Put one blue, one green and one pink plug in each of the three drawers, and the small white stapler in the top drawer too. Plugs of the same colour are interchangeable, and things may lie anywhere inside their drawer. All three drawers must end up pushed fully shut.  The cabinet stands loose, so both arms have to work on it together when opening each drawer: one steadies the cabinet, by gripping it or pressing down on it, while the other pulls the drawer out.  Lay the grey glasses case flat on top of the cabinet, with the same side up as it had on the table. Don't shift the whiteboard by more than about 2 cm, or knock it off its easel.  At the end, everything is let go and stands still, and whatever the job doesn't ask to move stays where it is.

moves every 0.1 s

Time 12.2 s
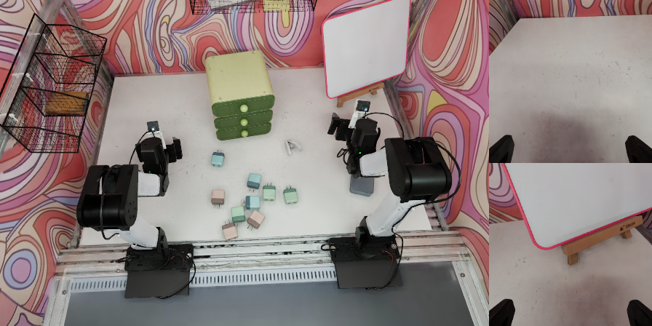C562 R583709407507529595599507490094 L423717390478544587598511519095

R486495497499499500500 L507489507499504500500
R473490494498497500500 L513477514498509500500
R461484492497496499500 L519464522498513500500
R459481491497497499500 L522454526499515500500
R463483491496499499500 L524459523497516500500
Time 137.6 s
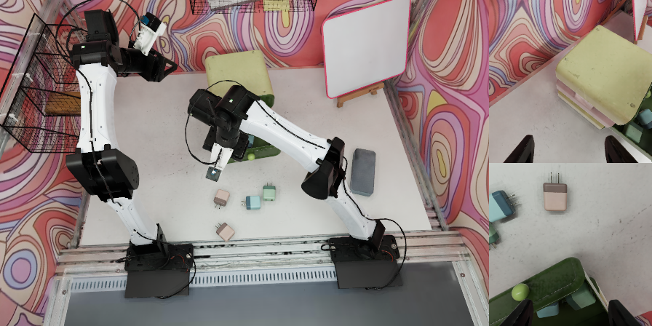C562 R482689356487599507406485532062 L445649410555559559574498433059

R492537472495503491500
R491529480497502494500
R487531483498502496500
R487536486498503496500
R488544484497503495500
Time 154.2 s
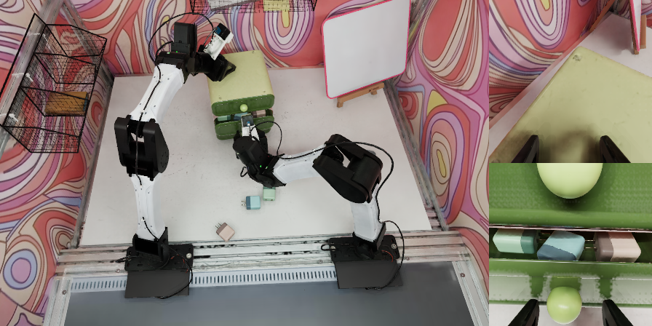C562 R496709394484533593598498518052 L484674433562556555565502424051

R493485516505500505500 L499510499496499501500
R495486515505500504500 L499510499496499501500
R495487515505500504500 L499511498496499501500
R495487515505501504500 L499510498496499501500
R495486514505501504500 L499511498496499501500
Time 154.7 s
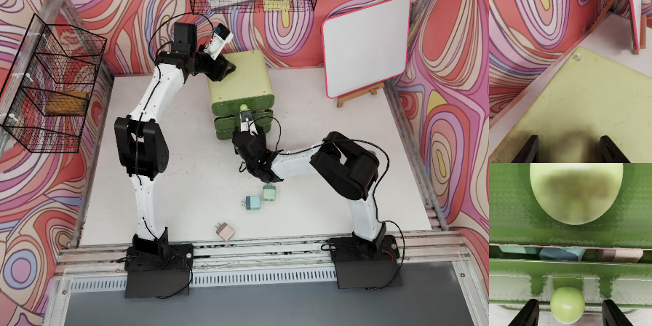C562 R495709397483533593598498519052 L484674433562556555565502424051

R496486511505501504500 L499511498496499501500
R497486508505501504500 L499511499496499501500
R498487507505501504500 L499511498496499501500
R498487506505501504500 L499511498496499501500
R497487506505501504500 L499510498496499501500
R498487506505501504500 L499510498496499501500
R498487506505501504500 L499511498496499501500
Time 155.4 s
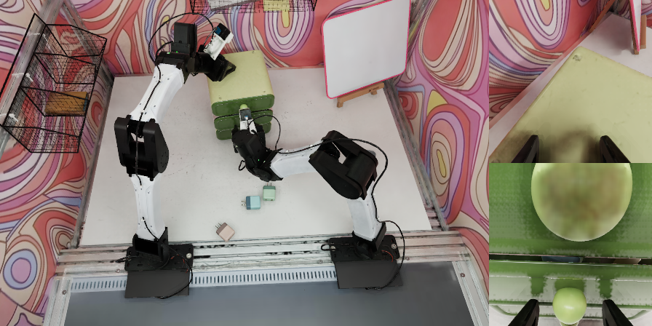C562 R495709398483532593598498519052 L484674433562556555565502424051

R498488505504501504500 L499511498496499501500
R499491504503501503500 L499511498496499501500
R500495502 L499510498496499501500
L499511498496499501500
L499510498496499501500
L499510498496499501500
R502499494 L499510498496499501500
R502499487 L499510498496499501500
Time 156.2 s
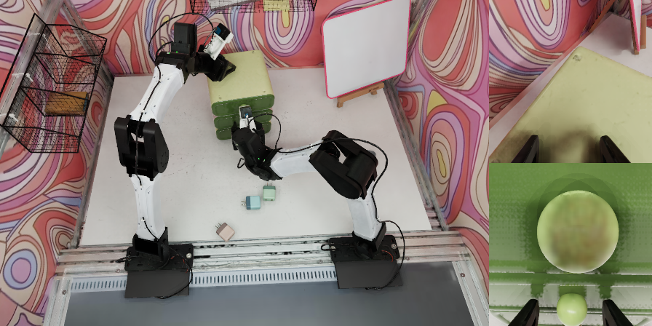C562 R494706400482528594598501519052 L484674433562556555565502424051

R504500481 L499510499496499501500
R505501476 L499510498496499501500
R504506474 L499510498496499501500
R502505476 L499511498496499501500
R502510481 L499510498496499501500
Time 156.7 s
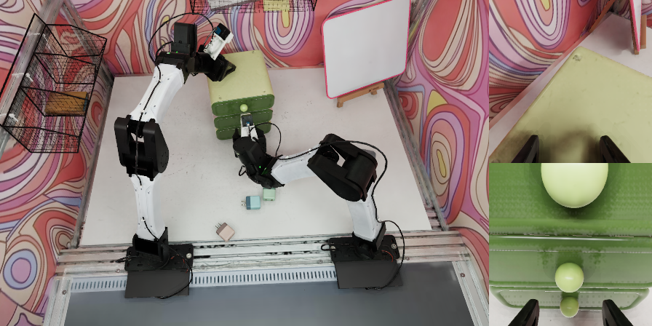C562 R495709394483528595598499517052 L484674433562556555565502424051

R503515483 L499510498496499501500
R502520486 L499510498496499501500
R502527488 L499510498496499501500
R501530493 L499510498496499501500
R500527496498499498500 L499510499496499501500
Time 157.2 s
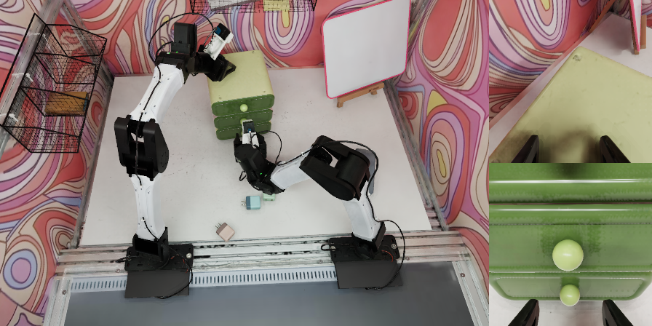C562 R496714393483526595599501517052 L484674433562556555565502424051

R500521499 L499510498496499501500
R500515498 L499510498496499501500
R499512499 L499510498496499501500
R499511500 L499510498496499501500
R499513501498498499500 L499510498496499501500
